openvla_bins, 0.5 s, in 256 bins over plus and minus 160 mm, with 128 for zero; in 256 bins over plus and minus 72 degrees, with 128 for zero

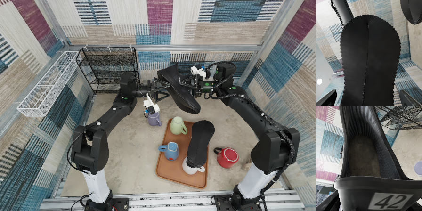R 115 -87 652, -99 -2 17, 16 30 94, 80. L 42 -71 650, 100 -3 -2, 3 39 92, 92. Camera 799, -1 -63 -77

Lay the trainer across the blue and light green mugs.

128 128 128 128 128 128 107 141 128 127 128 128 128 255
